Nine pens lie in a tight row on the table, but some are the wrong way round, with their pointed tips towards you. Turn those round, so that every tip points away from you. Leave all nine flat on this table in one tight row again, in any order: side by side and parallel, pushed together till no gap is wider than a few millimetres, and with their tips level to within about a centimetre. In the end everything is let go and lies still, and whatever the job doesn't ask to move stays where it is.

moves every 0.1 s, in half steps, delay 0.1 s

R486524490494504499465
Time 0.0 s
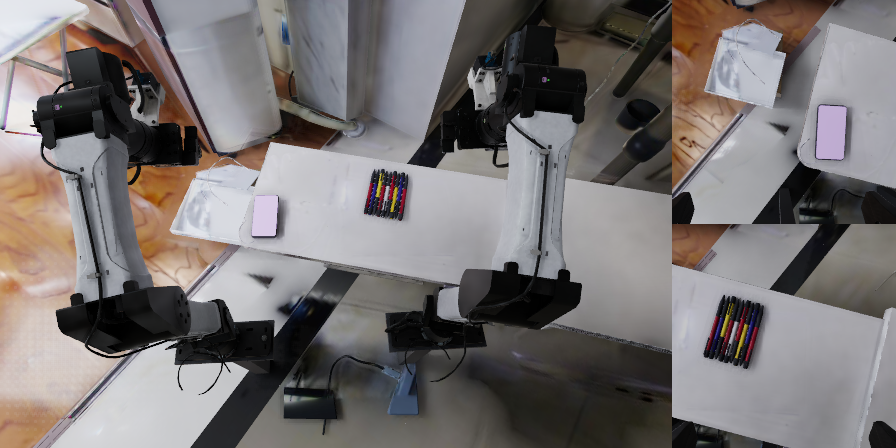C562 R563632366497588547600500505095 L427633360499588547600499504095

R473550478486508498465
R463568469482512499483
R474544475490512497500
R481540476492516497500
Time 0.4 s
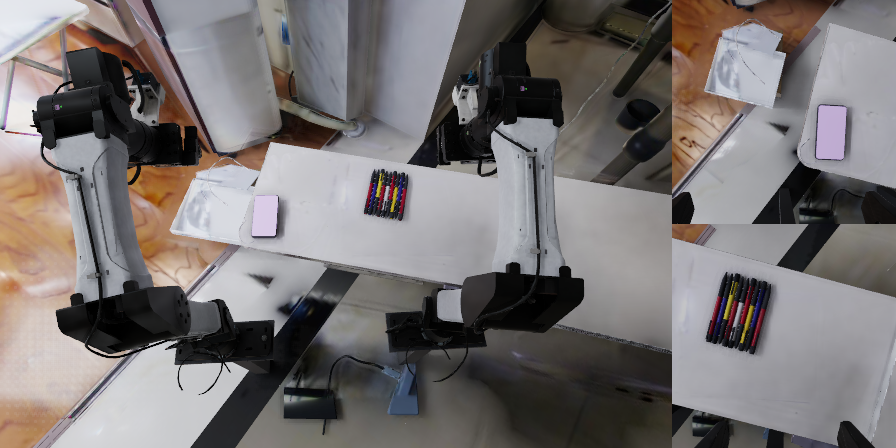C562 R557642362497593537600501505061 L427633360499588547600499504095

R479544477492518497500
R469560468486516498500
R479544477490516499500
R479542479492516499500
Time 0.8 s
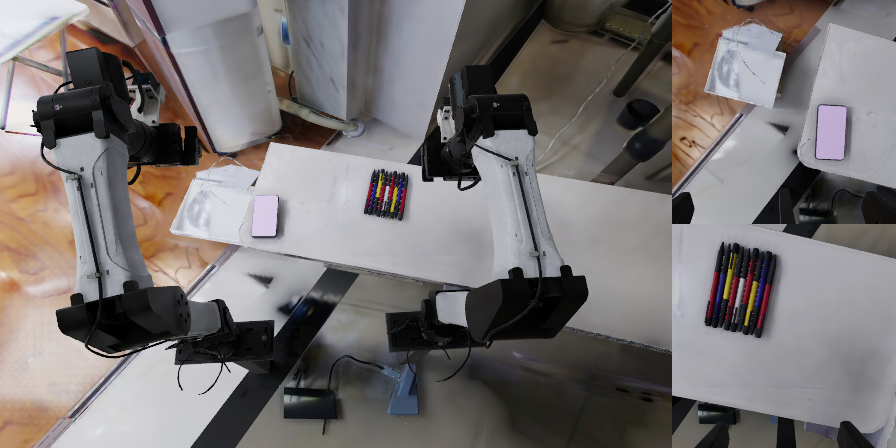C562 R553650359500596530600500501061 L427633360499588547600499504095

R477548477492518499500
R467562468486516500500
R477544477490516499500
R477544479490516499500
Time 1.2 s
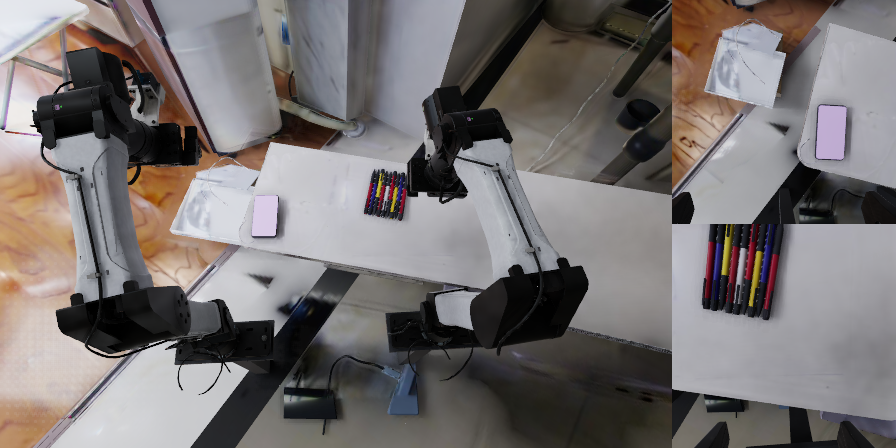C562 R548660354501598521600500496061 L427633360499588547600499504095

R475550477490518499500
R467566468484518500500
R476550475488516500500
R477550479488516500500
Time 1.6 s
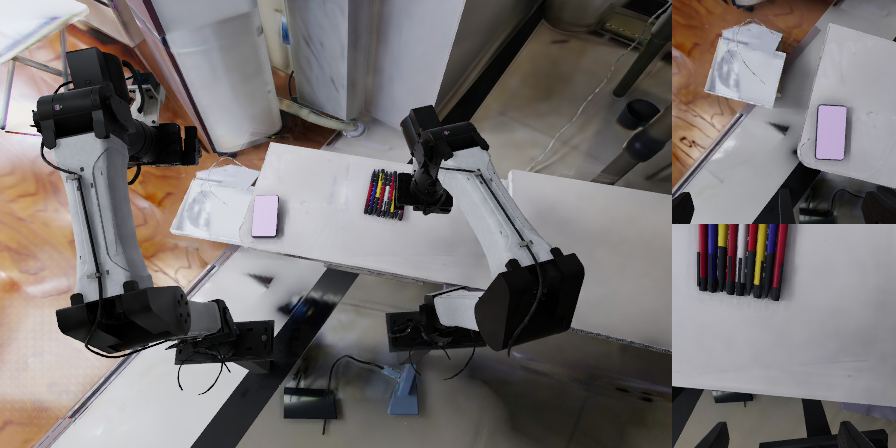C562 R543668350501599514600500490061 L427633360499588547600499504095

R473556478486516500500
R466572470480516501500
R475552477484512502500
R476554485488514504500
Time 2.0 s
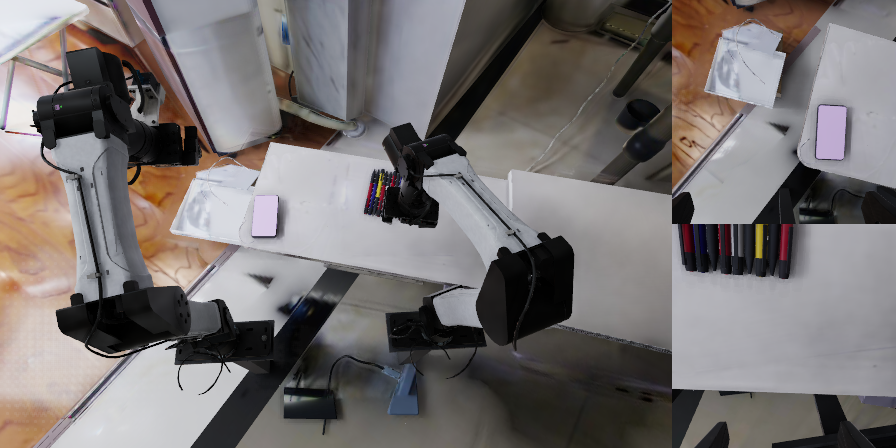C562 R538678346502600506599499485061 L427633360499588547600499504095

R474562489488512504500
R476564487488510502500
R483570496490508501500
R489568512496506503500
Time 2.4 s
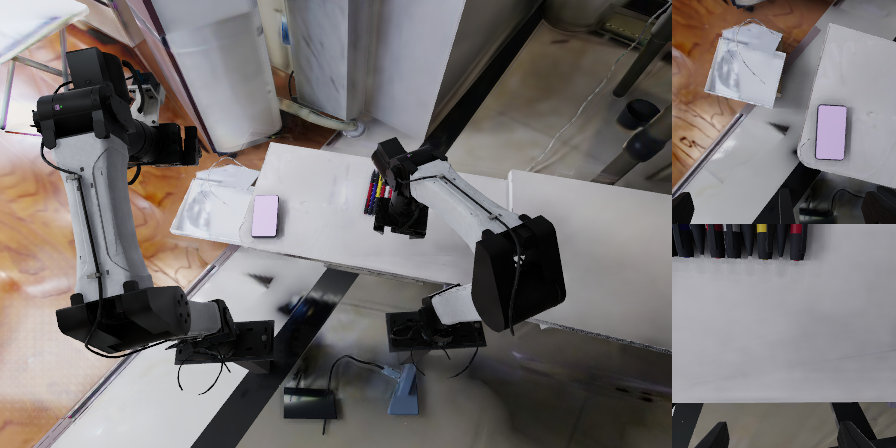C562 R535689345501600500598499480061 L427633360499588547600499504095

R494550513
R499544524
R502534532
R506530525
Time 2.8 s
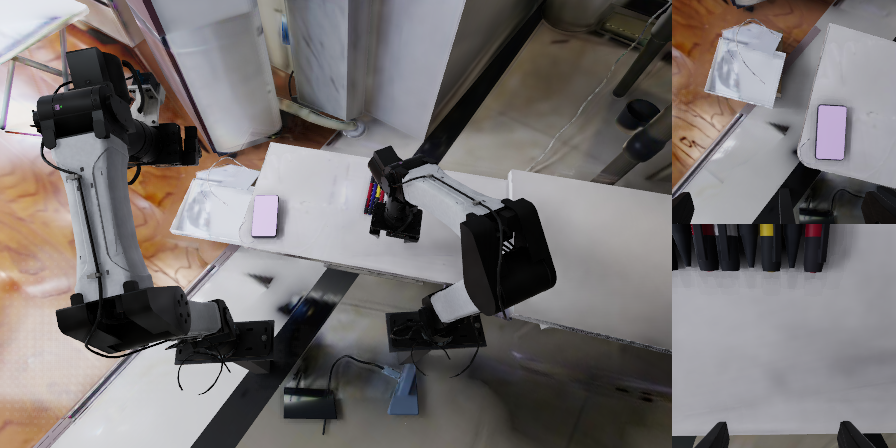C562 R534696348500600500598500478061 L427633360499588547600499504095

R507522523
R507514521
R509510521
R504502518
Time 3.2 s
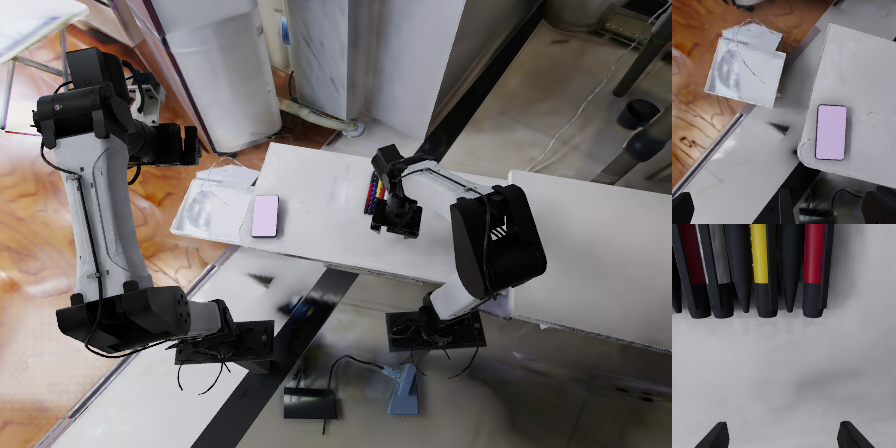C562 R535700351500600499597499477061 L427633360499588547600499504095

R501496520
R501496520
R503498520
R504500518
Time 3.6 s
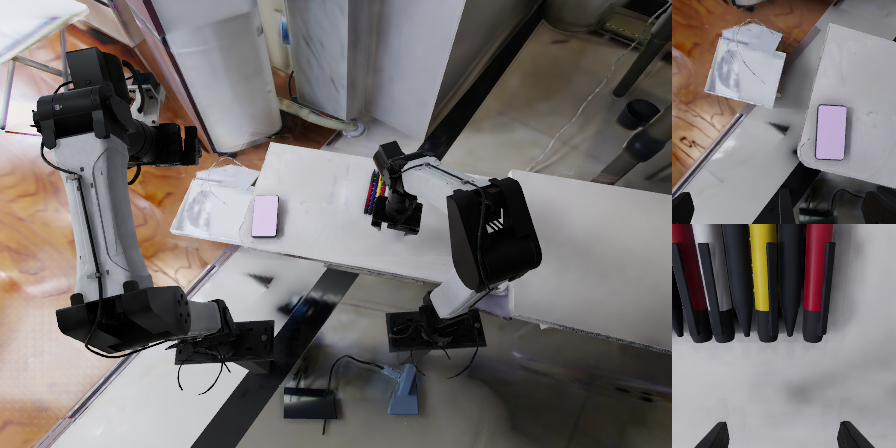C562 R536701354500600500597500478061 L427633360499588547600499504095

R505500520
R504498514
R501496510
R501496504
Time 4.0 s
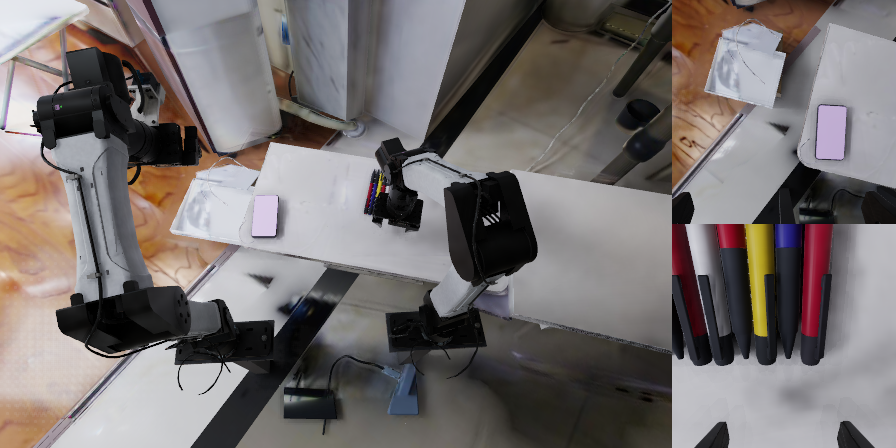C562 R536701357500600500598500478061 L427633360499588547600499504095

R500496502
hold
R500496500
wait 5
R501498496
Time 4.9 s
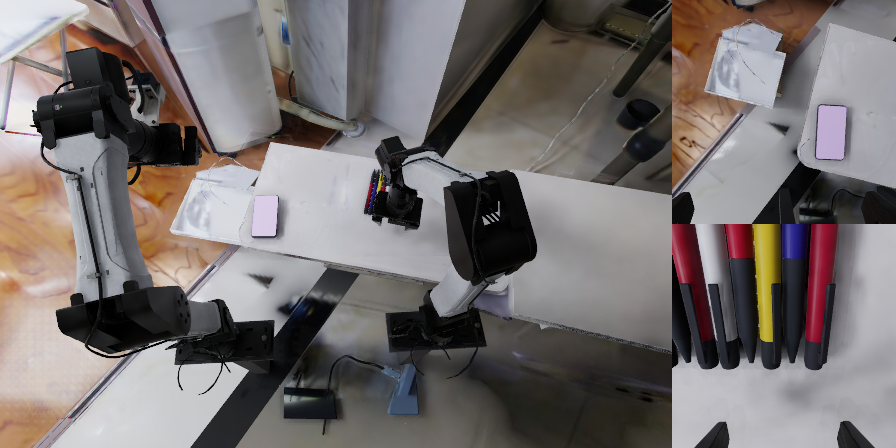C562 R536701358500600501598500479061 L427633360499588547600499504095

R503500494
R503500494
R503500495
R501500496
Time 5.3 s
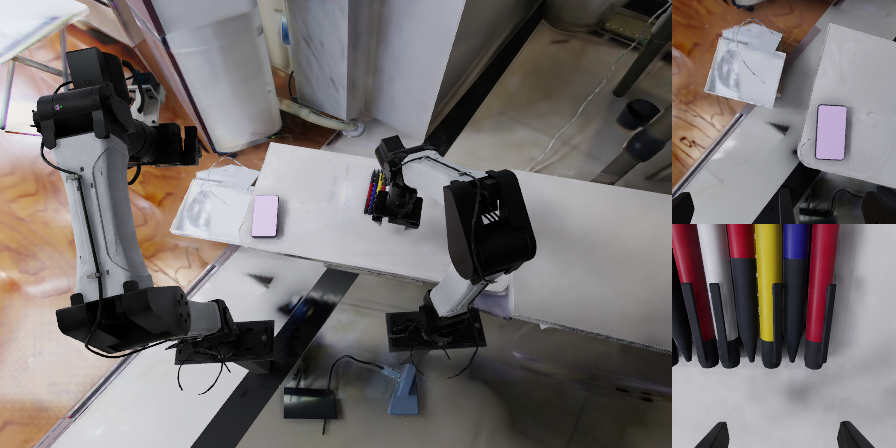C562 R536701357500600500598500479061 L427633360499588547600499504095

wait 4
R505510503498500500460
R509520509498500500460
R510526515500500500470
R509524521502498500490
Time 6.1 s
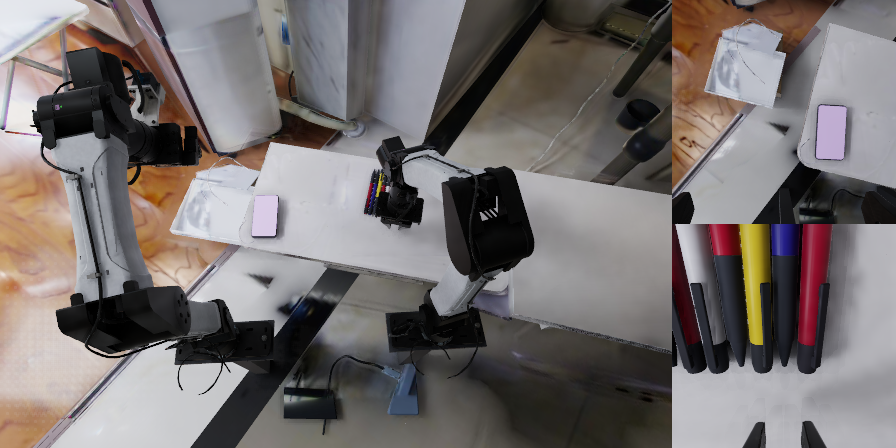C562 R537702357501600497598498479019 L427633360499588547600499504095

R505518520504498501495
R503512522
R501506524506498501500
R501504524
